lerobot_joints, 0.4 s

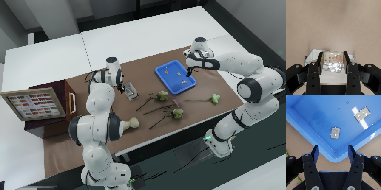R joints 7 -3 -6 -128 -1 125 -54, 514 -392 136, -1 -1 -100, 84 -54 -1, 58. L joints -26 13 0 -109 -2 122 -132, 561 186 113, -3 -3 -100, 93 36 -4, 39. Camera -121 250 1150, 48 -18 -86, -35 -94 0
{"right_j1.pos": 7.2, "right_j2.pos": -3.0, "right_j3.pos": -5.9, "right_j4.pos": -128.0, "right_j5.pos": -0.6, "right_j6.pos": 125.0, "right_j7.pos": -54.5, "right_grip.pos": 67, "left_j1.pos": -25.7, "left_j2.pos": 12.6, "left_j3.pos": -0.3, "left_j4.pos": -109.4, "left_j5.pos": -1.8, "left_j6.pos": 121.6, "left_j7.pos": -131.8, "left_grip.pos": 44}

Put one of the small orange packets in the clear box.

{"right_j1.pos": 7.2, "right_j2.pos": -3.0, "right_j3.pos": -5.9, "right_j4.pos": -128.0, "right_j5.pos": -0.5, "right_j6.pos": 125.0, "right_j7.pos": -54.5, "right_grip.pos": 66, "left_j1.pos": -29.5, "left_j2.pos": 22.5, "left_j3.pos": -2.5, "left_j4.pos": -95.3, "left_j5.pos": 1.3, "left_j6.pos": 118.1, "left_j7.pos": -130.8, "left_grip.pos": 18}
